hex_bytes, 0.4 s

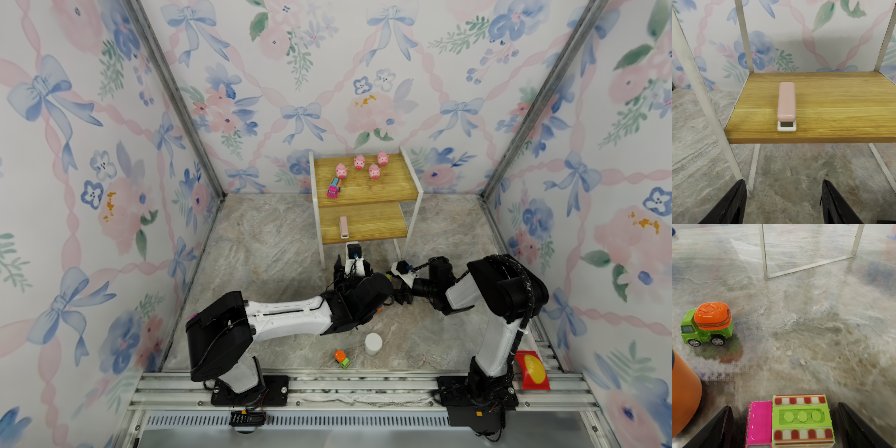R 173 861 440, -86 37 34, 37 1 93, 69. L 37 672 420, -10 22 97, 100 0 10, 49. Camera 878, 0 78 63, 100 0 0

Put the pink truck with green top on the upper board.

7FA800804800800800E2D60B7F07856087167D7774
